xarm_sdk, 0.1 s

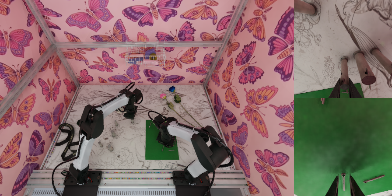R 191 -170 23, -1 -1 -100, -40 -92 1, 18. L 358 50 66, -1 0 -100, 95 -30 0, 13. Camera -126 -62 882, 63 1 -78, 0 -100 -1
right.set_servo_cartesian([190.8, -170.1, 23.0, 179.3, 0.5, -23.5])
right.set_gripper_position(166)
left.set_servo_cartesian([358.2, 50.0, 66.3, -179.7, 0.1, 72.4])
left.set_gripper_position(123)

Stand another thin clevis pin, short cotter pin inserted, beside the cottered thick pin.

right.set_servo_cartesian([189.8, -170.3, 19.2, 179.6, 0.3, -22.7])
right.set_gripper_position(167)
left.set_servo_cartesian([356.5, 50.8, 60.1, -179.1, -0.3, 72.4])
left.set_gripper_position(238)
